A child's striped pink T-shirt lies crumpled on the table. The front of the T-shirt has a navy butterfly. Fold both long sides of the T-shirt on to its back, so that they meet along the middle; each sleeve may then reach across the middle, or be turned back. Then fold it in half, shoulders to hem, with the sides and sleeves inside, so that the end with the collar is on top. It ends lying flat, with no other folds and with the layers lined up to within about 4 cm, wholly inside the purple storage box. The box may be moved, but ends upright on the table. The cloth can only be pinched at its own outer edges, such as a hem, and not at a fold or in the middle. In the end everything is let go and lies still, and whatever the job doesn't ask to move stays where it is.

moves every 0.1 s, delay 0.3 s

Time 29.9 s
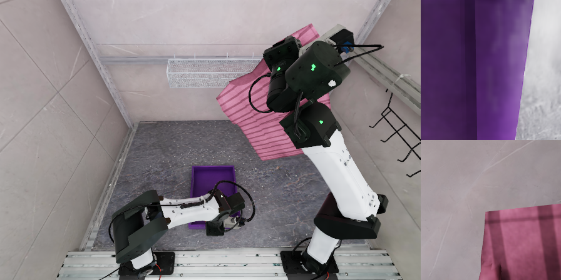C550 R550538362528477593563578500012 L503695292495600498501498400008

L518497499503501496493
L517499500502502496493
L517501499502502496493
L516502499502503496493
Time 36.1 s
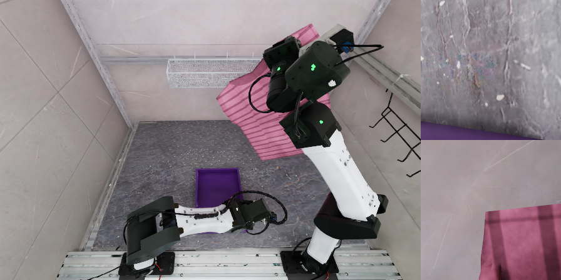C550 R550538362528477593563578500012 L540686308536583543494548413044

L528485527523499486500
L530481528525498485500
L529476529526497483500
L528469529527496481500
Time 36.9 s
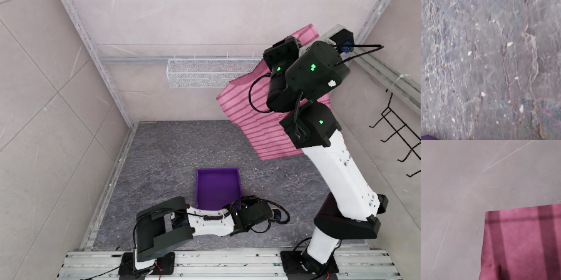C550 R550538362528477593563578500012 L549683318546560565504572430044

L504458519524488479500
L499458516522488479500
L494460513520487479500
L491463511518487480500
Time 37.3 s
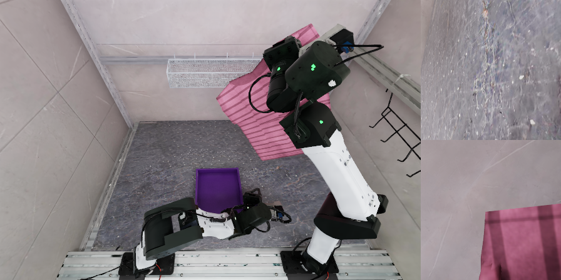C550 R550538362528477593563578500012 L552677323549539578517583448044

L489466508516488481500
L487469506514489483500
L487473505511490484500
L488476504509491486500
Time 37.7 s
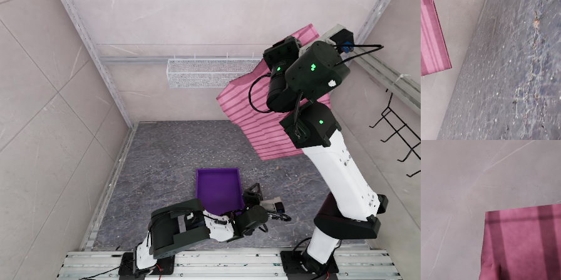C550 R550538362528477593563578500012 L552671327546519587532587464044

L491481502507493488500
L493486501505495491500
L495490500504497493500
L496493500503497495500
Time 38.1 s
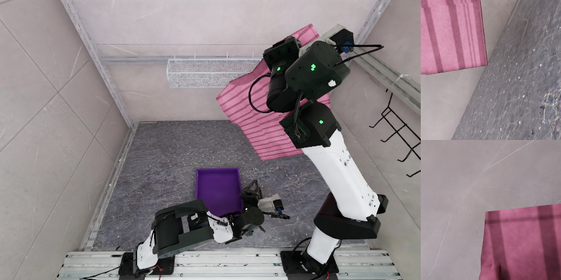C550 R550538362528477593563578500012 L549665328541507591543586474044

L496494499503498495500
L497495500503498495500
L497495499502499496500
L499495500502499496500
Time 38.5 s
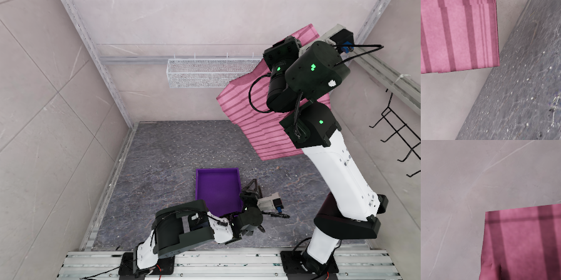C550 R550538362528477593563578500012 L548664329539504592546586477044

L499494500501499497500
L500495500
L501498500
hold
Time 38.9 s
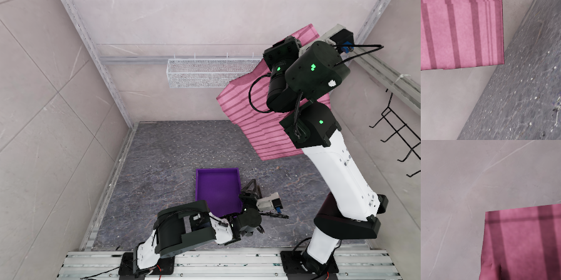C550 R550538362528477593563578500012 L548663328538502593548585479044

hold
L510500512500499499500
L519501524500498498500
L524502532500497497500
L524504539499497498500
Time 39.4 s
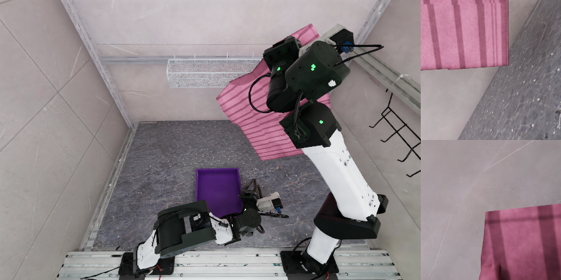C550 R550538362528477593563578500012 L548663328537501593550584480044

L523505540499497499500
L523506536498498500500
L523506534498499500500
L521507531498499500500
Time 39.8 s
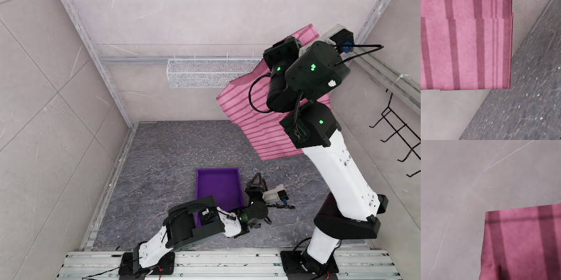C550 R550538362528477593563578500012 L555662337533498594554582483044

L518507529
L513507526498500501496
L509507523
L508505520
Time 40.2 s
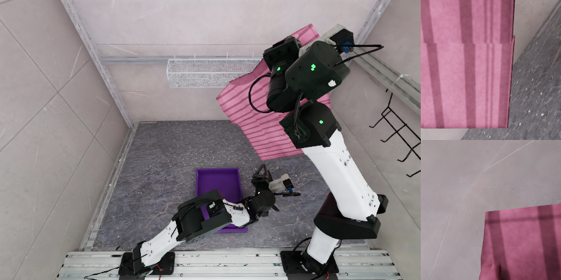C550 R550538362528477593563578500012 L562662347530497595557581485044

L506504516
L506504514
L505504513
L505504514
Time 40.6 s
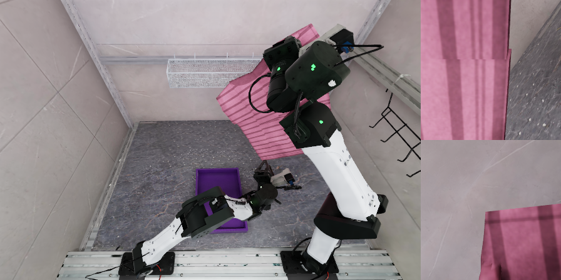C550 R550538362528477593563578500012 L565663352529497596556581485041

L504503515
L504503516
L504503513
L503503510498501500488
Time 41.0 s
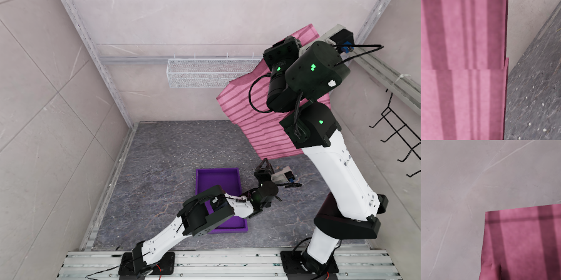C550 R550538362528477593563578500012 L566664355529498596556581485041

L502503507498501500488
L502503506498501500493
L502502506
L502501506
